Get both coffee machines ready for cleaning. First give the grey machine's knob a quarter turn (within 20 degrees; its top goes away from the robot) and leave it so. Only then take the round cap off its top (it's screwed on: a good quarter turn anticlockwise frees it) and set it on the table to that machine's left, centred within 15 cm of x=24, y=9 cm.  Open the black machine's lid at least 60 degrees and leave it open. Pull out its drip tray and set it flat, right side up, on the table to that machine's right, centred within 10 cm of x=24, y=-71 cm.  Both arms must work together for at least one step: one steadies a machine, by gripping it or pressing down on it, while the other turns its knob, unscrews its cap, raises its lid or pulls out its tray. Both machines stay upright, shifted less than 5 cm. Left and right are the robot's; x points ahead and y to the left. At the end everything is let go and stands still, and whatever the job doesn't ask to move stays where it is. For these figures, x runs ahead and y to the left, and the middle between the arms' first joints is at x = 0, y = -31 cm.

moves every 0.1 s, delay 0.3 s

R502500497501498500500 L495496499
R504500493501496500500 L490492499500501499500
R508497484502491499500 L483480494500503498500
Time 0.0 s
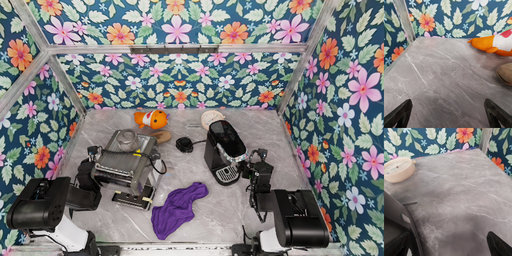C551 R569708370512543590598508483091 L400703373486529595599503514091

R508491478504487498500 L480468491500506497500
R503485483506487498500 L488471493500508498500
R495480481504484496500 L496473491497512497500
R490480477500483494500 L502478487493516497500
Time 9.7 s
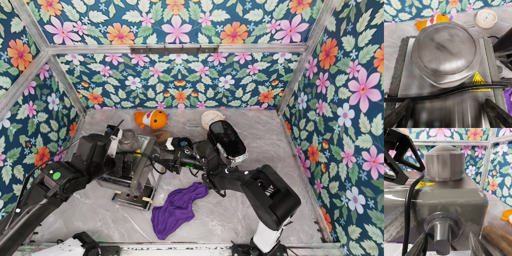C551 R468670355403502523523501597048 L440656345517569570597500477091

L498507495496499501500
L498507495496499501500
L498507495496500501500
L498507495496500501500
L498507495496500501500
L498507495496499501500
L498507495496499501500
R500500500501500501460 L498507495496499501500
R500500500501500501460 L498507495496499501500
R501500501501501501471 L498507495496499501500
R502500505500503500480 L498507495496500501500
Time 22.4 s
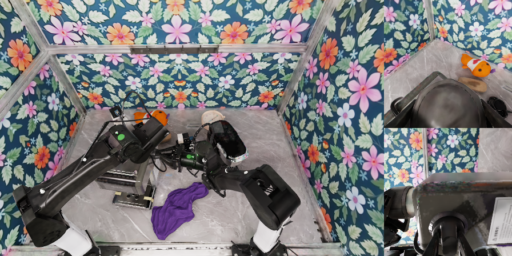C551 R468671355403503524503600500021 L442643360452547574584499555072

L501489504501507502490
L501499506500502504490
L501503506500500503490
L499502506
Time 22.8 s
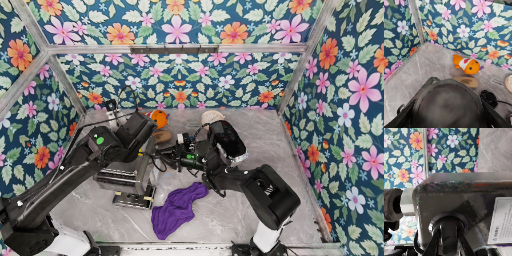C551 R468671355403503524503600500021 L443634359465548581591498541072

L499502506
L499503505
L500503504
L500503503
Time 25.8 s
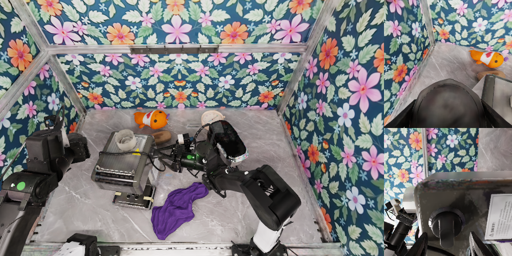C551 R468671354403503524503600499048 L399641346475550583596503527072

R517499487501503501500 L509520501508532498490
R517498482501507501500 L511520501509532499490
R517498478502511501500 L511517501511532499490
R517499474502513501500 L509516502511531500490
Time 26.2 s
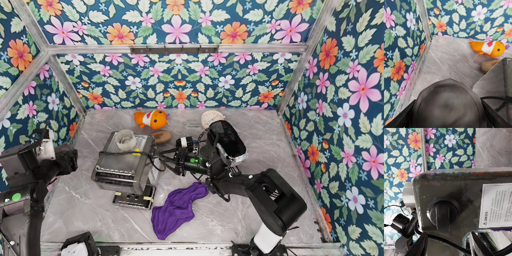C551 R472672351403505525504600497049 L393651342487553584599501515072

R510497482502510501500 L513505504511526500490
R515498485502512500500 L514508505511524501490
R520500484501515498500 L513513504512522501490
R525506475500517496500 L508521502511520501490
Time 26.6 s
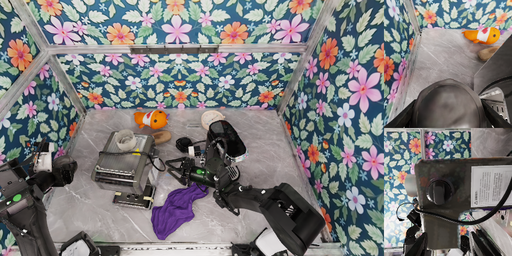C551 R478673342406506533505600497049 L388663340502555584600498500072

R530504476501517494500 L507525503510516500490
R535506483502518491500 L510525505511514501490
R540510487501519488500 L511526506511513501490
R528515494499515488500 L510509507512511501490
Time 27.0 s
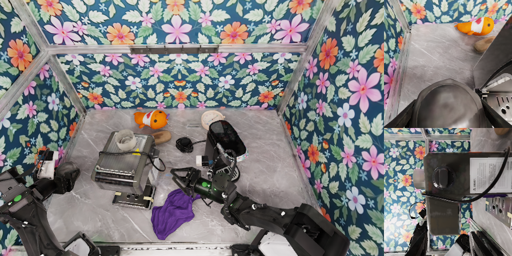C551 R485671332411504545504600499049 L386676339513554583599497487072

R529520495498514486500 L507507509512509501490
R532524497497515485500 L507511509512508501490
R539524492498515484500 L509523507510507500490
R530516495499512488500 L509514507509507500490
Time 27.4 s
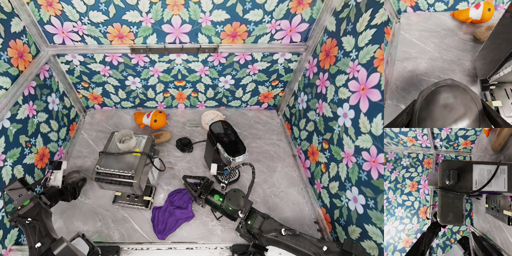C551 R495667327419504558507600503049 L387689339517554582598497482072

R532520503498512489490 L507512509510507501490
R534526510496513489490 L505513511511507501490
R540520510496513491494 L506522509510506500490
R542515514497513495487 L507520508509506500490
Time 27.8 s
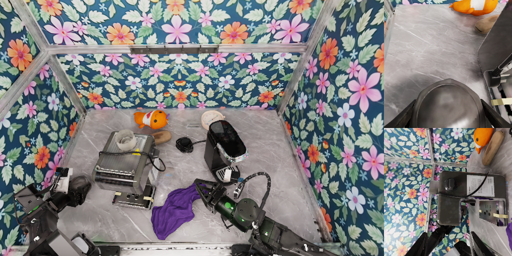C551 R505667324426507567513599503045 L387700339517554583598497482072

R540515518496511497487 L505511510511506502490
R537517519495509498492 L503506512512506503490
R521515510496502498500 L503500512511506502490
R515512506496499501486 L504496511510506501490
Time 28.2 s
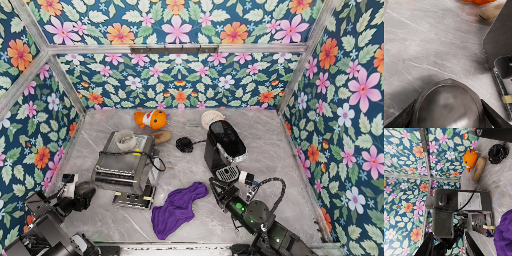C551 R521669329441508580514599500027 L388713338518554582598495482072

R516509507497498503487 L504493511510506501490
R525507513497502504493 L506497509509506500490
R517504509498499504500 L509497507508506498490
R507499505499495505492 L509494507508506498490
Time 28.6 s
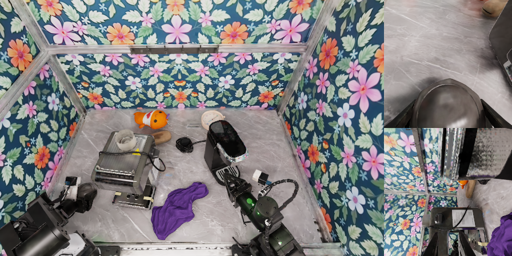C551 R531672335450510586513599496017 L387717339517553583598498481072

R503498505500494505492 L508491508508506499490
R506498507500496505500 L509491507507506498490
R507497507501498504500 L510493506506506497490
R504495505501497504500 L511493505506506497490
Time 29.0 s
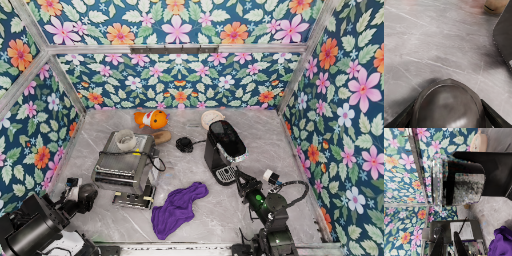C551 R541674339457511590510599493006 L387719339516552584598500481072

R502494505502497503500 L511493505506506497490
R502495505502497502496 L511492505506506497490
R502497505501498502500 L511493505505506496490
R503497504501498502500 L511493504505506496490
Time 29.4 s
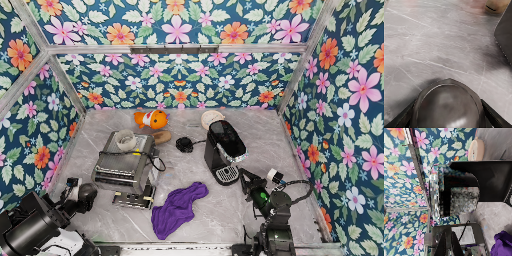C551 R546674342460510591506599491003 L386720339516551584598501481072

R504496504501499502500 L512493504505506496490
R502497504 L512494504504506496490
R499497503501497502500 L512494503504505496490
R497498501501497501500 L511494503504505495490
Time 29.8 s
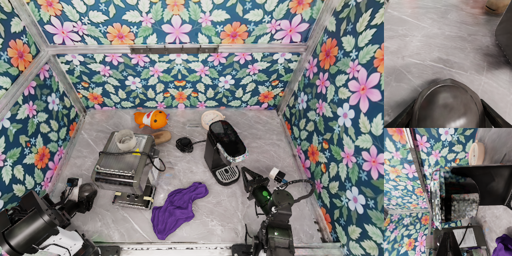C551 R548674343461510592505600491000 L386720340516551585598502481072

R497498501501497501500 L509494502504504496490
R497498501 L507494502503504497490
R497497501 L504495502502502499490
R498498501 L502497501
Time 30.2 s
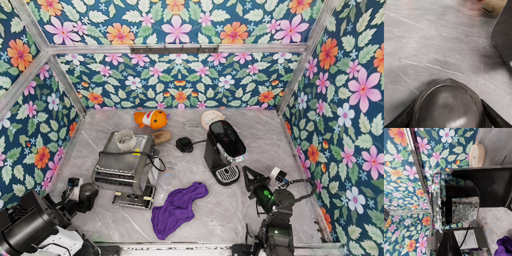C551 R548674343461509592504600492000 L388720340519549585598500478072

L500498501
L499498501
hold
hold
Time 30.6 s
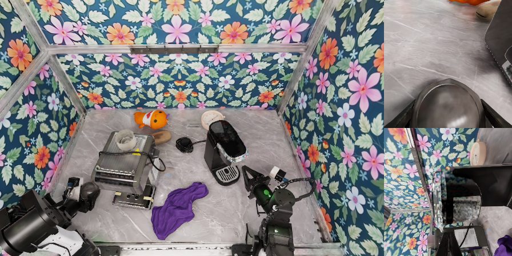C551 R548674344459508591503600492000 L389719340522547586597498476072

hold
hold
L499502499
L499501499
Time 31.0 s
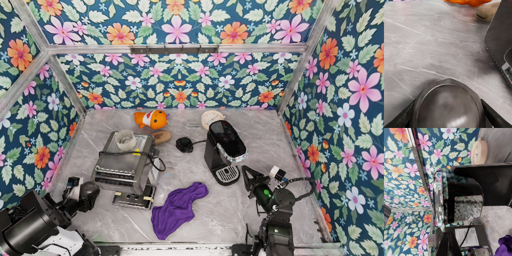C551 R548673344459508591503600493000 L389718341522546586597499476072

hold
L499501499
L499502499
L499502499
R500502505500501500500 L499502499
R500504510501502501500 L499502499
R499505517 L499502499500500500509
R498504521503503501500
R498496519505503500500 L500502500500500500519
R498487516507503499500 L500501500500500500518
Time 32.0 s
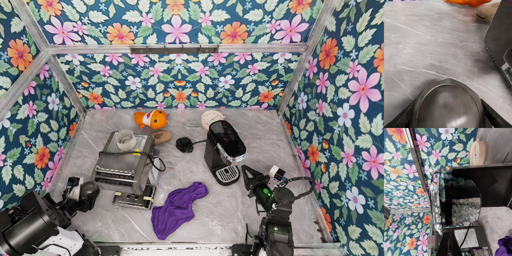C551 R547676346459510590502599490000 L389718341522546586597499476072

R500477510509503499500 L500494499500500500511
R500472507508503499500 L499488497
R500466505507502499500 L499477495
R500460505506501499500 L497469493
